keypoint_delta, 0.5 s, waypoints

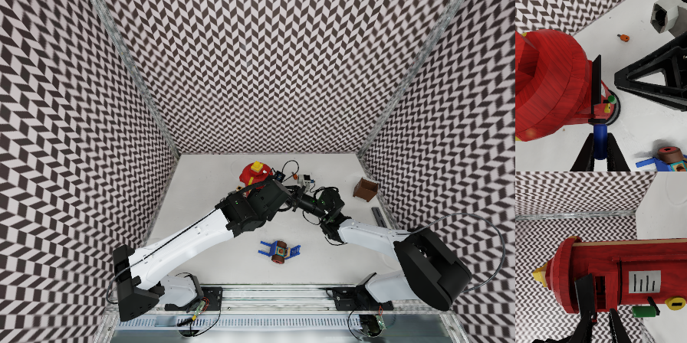R 77 571 371, -86 -2 50, -1 100 2, 18. L 23 541 322, 17 69 70, 85 26 -46, 12. Camera 797, -1 78 63, 100 1 0

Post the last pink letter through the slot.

R571477536542574557580574556 L500500500496498502504501498
